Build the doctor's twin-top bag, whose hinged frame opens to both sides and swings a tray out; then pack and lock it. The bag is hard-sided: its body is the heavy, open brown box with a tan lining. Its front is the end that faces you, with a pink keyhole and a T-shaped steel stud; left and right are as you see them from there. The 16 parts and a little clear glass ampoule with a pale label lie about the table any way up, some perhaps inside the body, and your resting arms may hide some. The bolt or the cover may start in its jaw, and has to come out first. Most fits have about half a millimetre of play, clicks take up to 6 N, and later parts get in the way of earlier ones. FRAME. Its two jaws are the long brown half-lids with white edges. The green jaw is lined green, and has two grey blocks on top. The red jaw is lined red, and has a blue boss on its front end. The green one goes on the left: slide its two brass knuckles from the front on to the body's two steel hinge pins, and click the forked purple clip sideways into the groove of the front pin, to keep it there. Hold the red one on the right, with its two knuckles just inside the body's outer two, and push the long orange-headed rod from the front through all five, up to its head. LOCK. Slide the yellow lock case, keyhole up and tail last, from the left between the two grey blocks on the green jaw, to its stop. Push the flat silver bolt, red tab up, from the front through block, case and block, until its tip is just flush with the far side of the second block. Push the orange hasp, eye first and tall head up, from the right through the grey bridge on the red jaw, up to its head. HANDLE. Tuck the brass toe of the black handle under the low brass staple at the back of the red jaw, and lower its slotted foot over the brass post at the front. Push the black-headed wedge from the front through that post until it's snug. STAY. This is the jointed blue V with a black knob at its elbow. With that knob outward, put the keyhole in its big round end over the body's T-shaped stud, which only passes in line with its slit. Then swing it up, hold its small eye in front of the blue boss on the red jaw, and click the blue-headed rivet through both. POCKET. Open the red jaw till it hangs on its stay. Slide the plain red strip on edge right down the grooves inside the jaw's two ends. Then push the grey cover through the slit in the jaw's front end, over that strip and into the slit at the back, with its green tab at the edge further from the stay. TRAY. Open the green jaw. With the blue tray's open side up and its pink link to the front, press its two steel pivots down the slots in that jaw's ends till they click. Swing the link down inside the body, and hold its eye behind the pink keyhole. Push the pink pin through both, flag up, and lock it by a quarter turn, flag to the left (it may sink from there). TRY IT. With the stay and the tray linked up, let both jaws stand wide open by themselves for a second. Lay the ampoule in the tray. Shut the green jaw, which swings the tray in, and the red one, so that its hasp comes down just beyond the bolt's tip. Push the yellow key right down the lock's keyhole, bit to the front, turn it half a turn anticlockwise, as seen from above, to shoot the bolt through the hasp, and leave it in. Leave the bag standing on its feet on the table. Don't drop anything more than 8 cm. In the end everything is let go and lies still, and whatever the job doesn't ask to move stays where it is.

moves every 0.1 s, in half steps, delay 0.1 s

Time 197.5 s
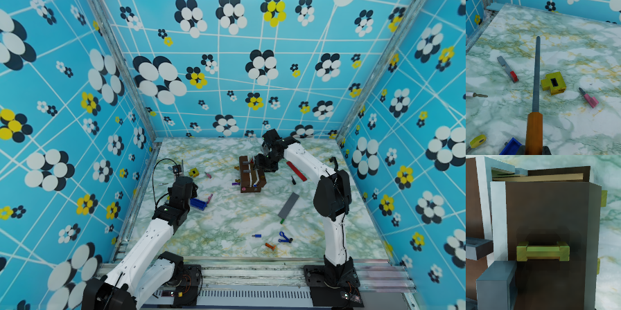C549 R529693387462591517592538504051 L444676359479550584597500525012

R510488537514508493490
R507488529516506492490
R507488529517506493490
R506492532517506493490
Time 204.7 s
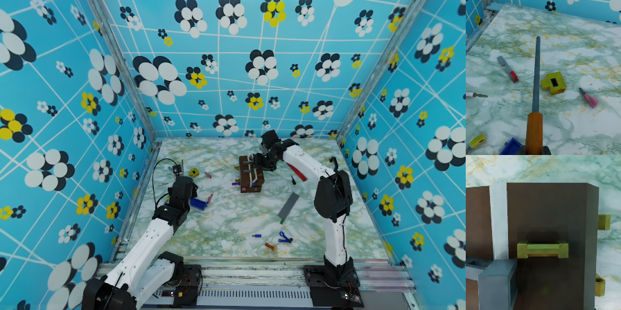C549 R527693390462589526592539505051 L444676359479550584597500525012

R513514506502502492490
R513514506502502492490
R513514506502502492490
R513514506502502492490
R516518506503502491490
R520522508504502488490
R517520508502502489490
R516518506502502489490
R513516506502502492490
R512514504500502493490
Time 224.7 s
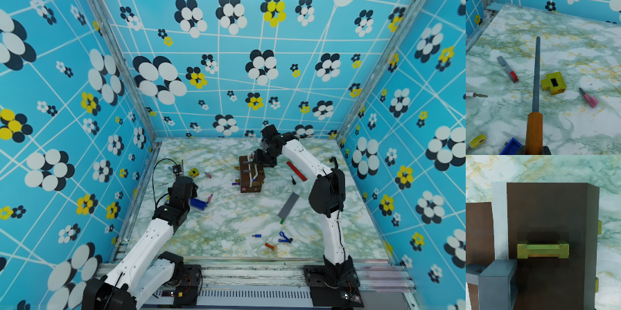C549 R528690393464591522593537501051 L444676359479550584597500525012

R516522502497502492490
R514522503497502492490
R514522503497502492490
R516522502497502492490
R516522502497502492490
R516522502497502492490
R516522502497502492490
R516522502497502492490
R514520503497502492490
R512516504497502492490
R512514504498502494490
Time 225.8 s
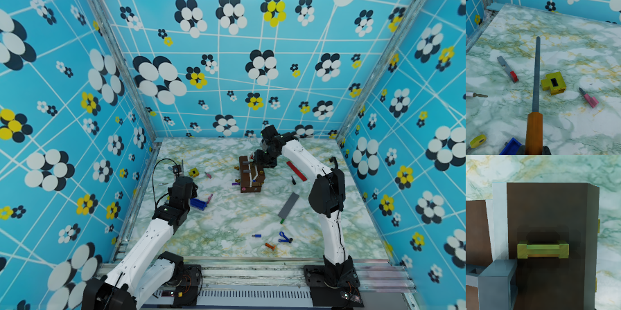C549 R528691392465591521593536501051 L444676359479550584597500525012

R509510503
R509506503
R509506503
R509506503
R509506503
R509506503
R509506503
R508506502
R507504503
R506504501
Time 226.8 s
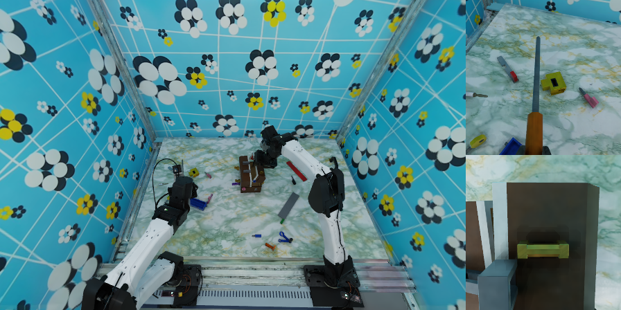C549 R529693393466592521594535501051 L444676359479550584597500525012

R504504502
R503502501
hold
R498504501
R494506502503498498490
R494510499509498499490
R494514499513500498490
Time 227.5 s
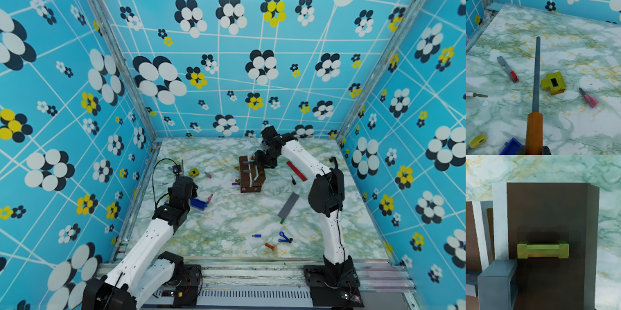C549 R529693393466592520594535501051 L444676359479550584597500525012

R500508500519502500490
R499506498523502499490
R499502498518502498490
R499498498513502498490
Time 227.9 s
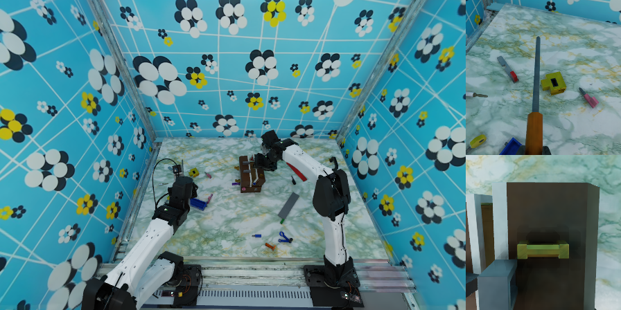C549 R529696392465590527594535504051 L444676359479550584597500525012

R500496500508502497490
R500494500506502498490
R500494500
R502494499
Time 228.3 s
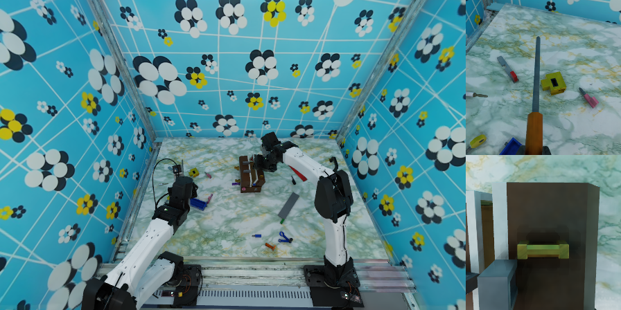C549 R529696391465589529594535505051 L444676359479550584597500525012

R502494499
R503494501
R500494500
R500494500
R502494499
R500494500
R500494500
R503494501
R502494499
R503494501
R502494499
R500494500
R500492500
R501492502
R503492501
R501492502
R500494500
R500492500
R501492502
R502494499
R500492500
R502494499 L487496502
R500492500 L476494504
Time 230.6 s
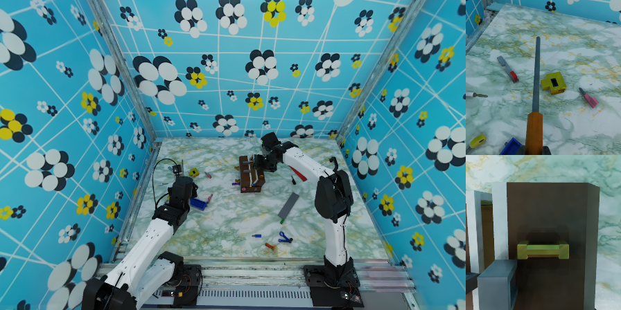C549 R529696391465589529594535505051 L444676359479550584597500525012

R500492500 L454486506496500498490
R503494501 L444478510493504497490
R503494501 L472464511482512495490
R500494500 L507456514471520495490
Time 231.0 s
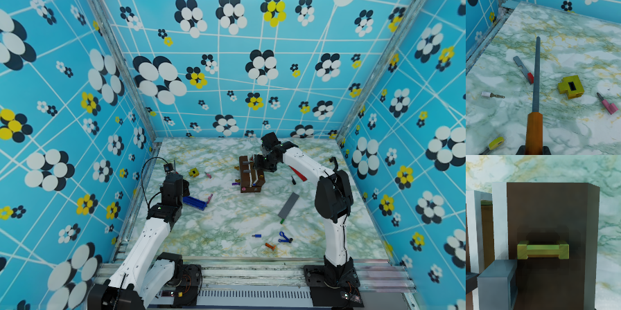C549 R529696391465589529594535505051 L434675360475552581595499530012

R500492500 L557478503472522497490
R502492499 L583508484477520501490
R503494501 L596534464481514503490
R501494502 L565530467485504503490
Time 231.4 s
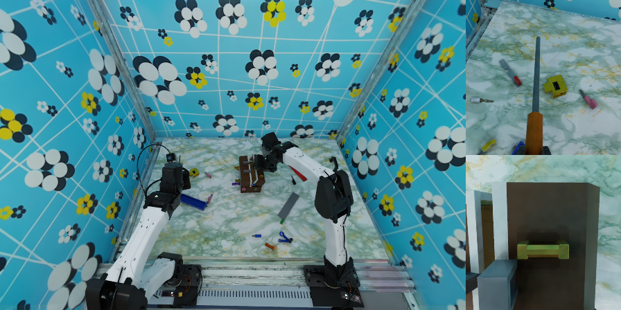C549 R529696391465589529594535505051 L442668362485559579598500519012

R500494500 L550522470492496505490
R500492500 L549518473496492505490
R500492500 L567518471497494507490
R503492501 L545516478498492504490
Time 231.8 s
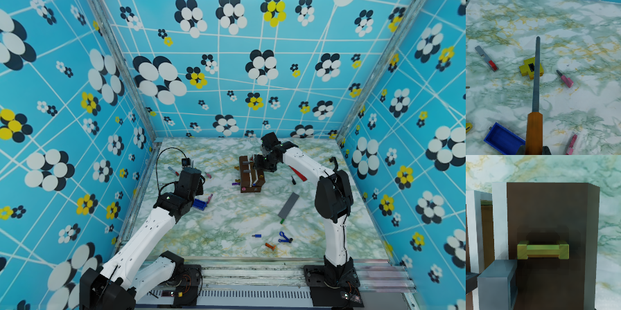C549 R529696391465589529594535505051 L455671358488562578599502513012

R501492502 L538514478499490506490
R500494500 L542508477503488505490
R500492500 L563508473504492507490
R500492500 L545504480503492505490
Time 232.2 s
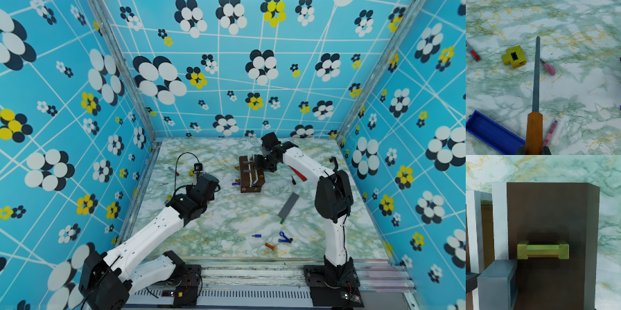C549 R529696391465589529594535505051 L466674354489562577599504512012

R500492500 L539502479505490504490
R501492502 L542502477506490506490
R503492501 L562506471507494507490
R500494500 L542506480504494507490
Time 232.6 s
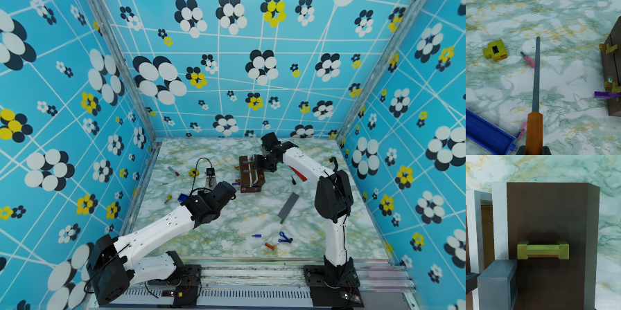C549 R529696391465589529594535505051 L478676350489561578599504510012

R503494501 L536506479506492506490
R503492501 L541502478509492506490
R503492501 L561506472508494509490
R503492501 L542506477505494508490
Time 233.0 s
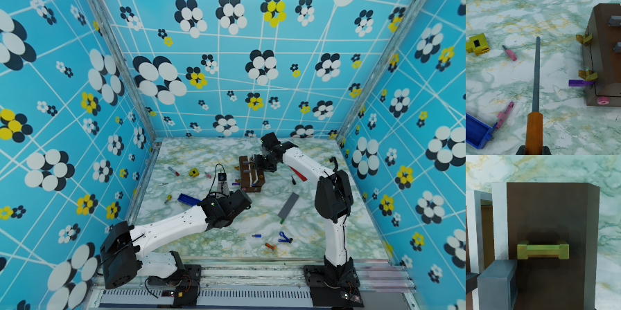C549 R529696391466589529594535505051 L488678346491560579600504509012

R503492501 L536506479508492509490
R503492501 L538504475510494508490
R503492501 L558506472511496510490
R503492501 L540506476507498510490
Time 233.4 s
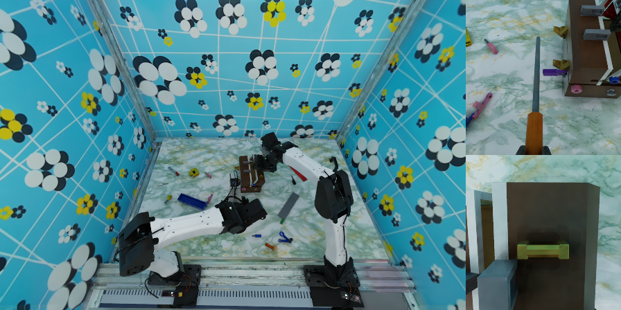C549 R529696391466589529594535505051 L499680342491559581600504508012

R503492501 L536506479509496511490
R503492501 L538504478509496511490
R503492501 L556508473510498512490
R503492501 L540508476509500513490
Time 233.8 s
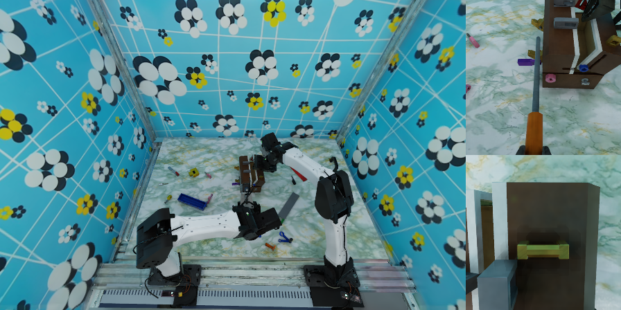C549 R529697391466589530594534505051 L510682339493557582600503507012

R503492501 L536508479509498513490
R503492501 L540510476509498513490
R500492500 L560514470509500513490
R500492500 L538514475508502516490
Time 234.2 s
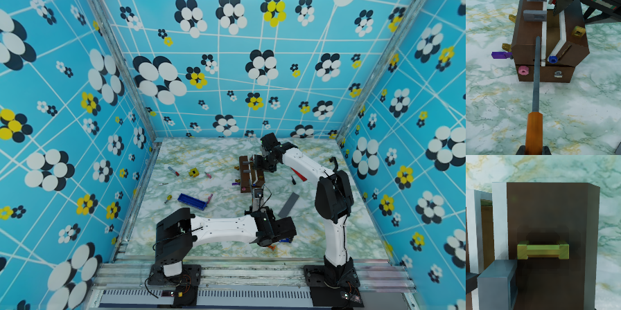C549 R529697391466589530594534505051 L521683335494555583600501506012

R500492500 L533518478508502516490
R500492500 L542518480507502514490
R500492500 L568522472508504512490
R500492500 L563520473506506506490
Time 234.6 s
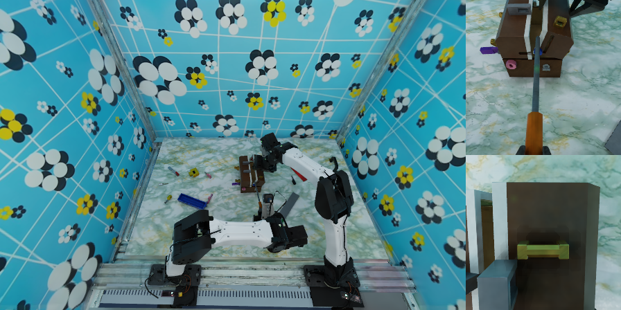C549 R529697391466589530594534505051 L527686333489552585599508508012

R500494500 L559544473503508498490
R497494499 L556560473499510491490
R497494499 L558576472498510489490
R497494499 L558578472495510489490
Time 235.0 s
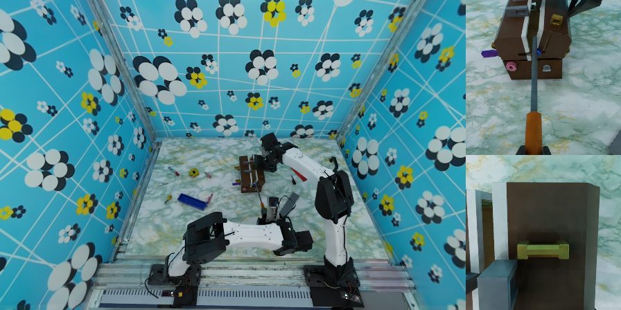C549 R529696392467589531594533506051 L529688333485547587599513509012

R497494499 L552582478492510488490
R496494498498504504490 L547582481490508488490
R496494498498504504490 L543580481488508489490
R496494498498504504490 L540580484486508493490
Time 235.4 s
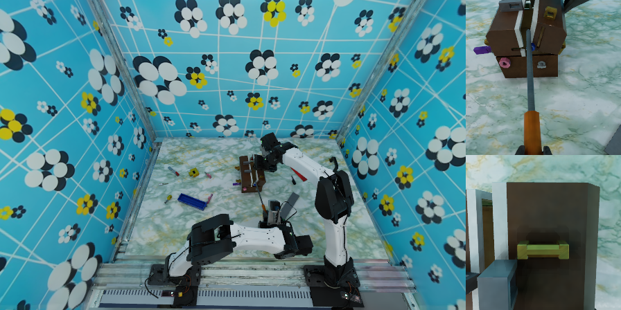C549 R529696392468589531595532507051 L531693333487544589599511509013

R497494499498504504490 L535574484486508493490
R496494498498504504490 L532570486485508495490
R496494498498504504490 L529568490484508498490
R496494498498504504490 L527568494484508501490
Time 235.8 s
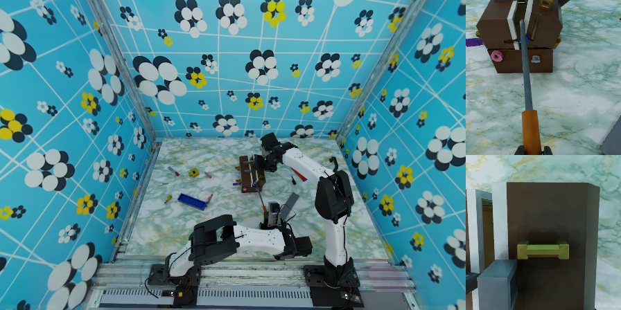C549 R529696392468589531595532507051 L533696333488543589599507509014

R497494499498504504490 L526568495484508501490
R497494499498504504490 L522562493483510504490
R497494499498504504490 L522558490483510504490
R496494498498504504490 L519552490484510505490
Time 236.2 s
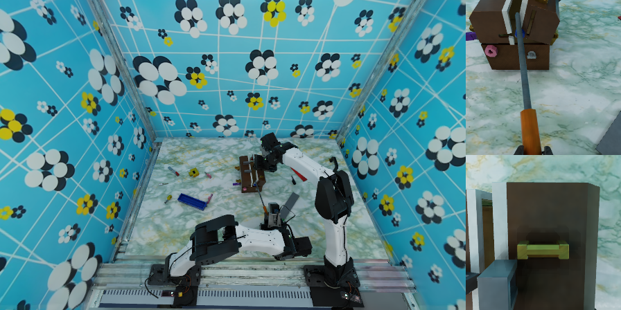C549 R529696392468589531595532507051 L534699333489543590599505509014

R496494498498504504490 L519550490483508507490
R497494499498504504490 L519550490483510507490
R497494499498504504490 L519548490483510507490
R497494499498504504490 L519548490483510507490
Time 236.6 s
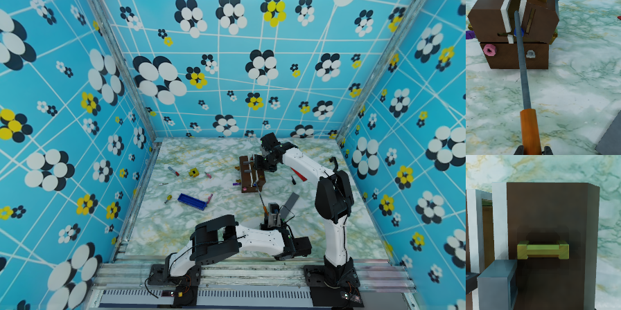C549 R529696392468589531595532507051 L534699333490543590599505509014

R497494499498504504490 L518548488483508507490
R497494499498504504490 L518548488483508507490
R497494499 L518548488483508507490
R497494499 L518548488483510507490
R497496499 L516540487484506505490
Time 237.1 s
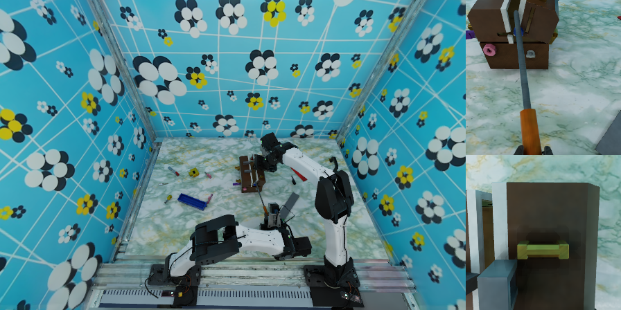C549 R529696392468589531595532506051 L534699334490543590599505509014

R497496499 L515534486487504506490
R497496499 L510528486489500505490
L504522488491496504490
L498516489493494504490
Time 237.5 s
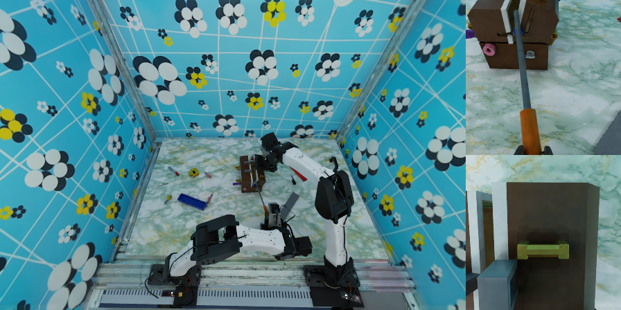C549 R530696392468589531595532505051 L534699334489543590599503511014

L491512489494492506490
L485508491497490509490
L478504493499490513490
L475506488498494516490
